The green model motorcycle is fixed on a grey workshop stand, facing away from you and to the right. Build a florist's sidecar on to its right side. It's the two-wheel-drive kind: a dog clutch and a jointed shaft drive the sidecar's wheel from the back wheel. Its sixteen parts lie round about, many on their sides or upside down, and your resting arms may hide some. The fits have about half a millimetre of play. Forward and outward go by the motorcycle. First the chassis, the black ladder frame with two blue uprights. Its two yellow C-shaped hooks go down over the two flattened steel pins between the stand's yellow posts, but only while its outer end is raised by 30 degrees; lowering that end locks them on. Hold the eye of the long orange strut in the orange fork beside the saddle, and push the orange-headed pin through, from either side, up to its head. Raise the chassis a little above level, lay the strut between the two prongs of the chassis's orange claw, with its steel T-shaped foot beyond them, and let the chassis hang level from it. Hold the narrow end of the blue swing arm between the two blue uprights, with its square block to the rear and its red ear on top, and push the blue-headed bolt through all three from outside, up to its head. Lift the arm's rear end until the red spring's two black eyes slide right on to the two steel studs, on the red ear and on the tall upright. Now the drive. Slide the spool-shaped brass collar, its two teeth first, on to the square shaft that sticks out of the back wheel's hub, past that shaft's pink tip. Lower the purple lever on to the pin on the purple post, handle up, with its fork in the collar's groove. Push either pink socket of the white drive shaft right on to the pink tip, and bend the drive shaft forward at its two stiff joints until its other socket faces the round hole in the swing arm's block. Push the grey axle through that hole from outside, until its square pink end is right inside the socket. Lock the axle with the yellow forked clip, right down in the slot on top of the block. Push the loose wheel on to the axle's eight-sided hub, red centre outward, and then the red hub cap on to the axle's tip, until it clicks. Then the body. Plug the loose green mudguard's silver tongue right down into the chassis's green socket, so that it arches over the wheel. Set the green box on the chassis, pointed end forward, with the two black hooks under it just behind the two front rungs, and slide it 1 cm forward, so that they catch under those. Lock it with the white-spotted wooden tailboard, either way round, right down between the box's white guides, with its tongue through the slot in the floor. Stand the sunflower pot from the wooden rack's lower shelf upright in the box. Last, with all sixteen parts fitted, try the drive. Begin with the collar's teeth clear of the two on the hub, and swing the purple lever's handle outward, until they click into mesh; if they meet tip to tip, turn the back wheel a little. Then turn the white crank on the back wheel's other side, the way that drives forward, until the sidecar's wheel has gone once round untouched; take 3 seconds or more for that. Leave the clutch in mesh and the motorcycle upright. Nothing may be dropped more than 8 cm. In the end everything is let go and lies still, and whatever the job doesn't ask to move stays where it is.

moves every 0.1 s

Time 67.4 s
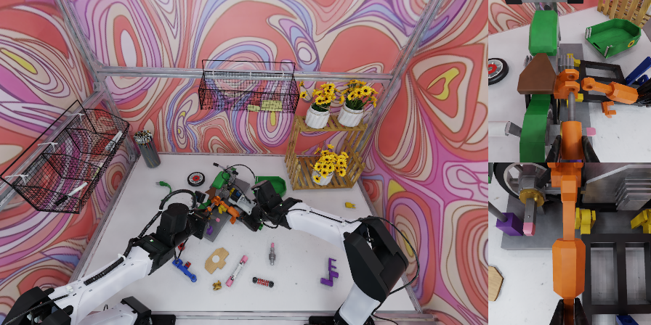C546 R499687354443576531548500588007 L471675352542550576587500451015

R496498501
R496499500
R497499500
R498499500
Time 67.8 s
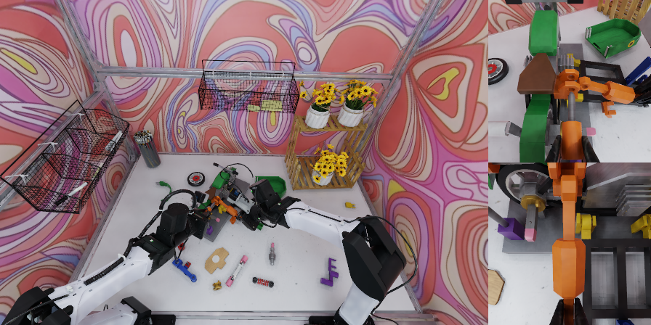C546 R498687354443576531548500588007 L471675352542550576587500451015

R498499501
R497498502
R496497503
R497497503
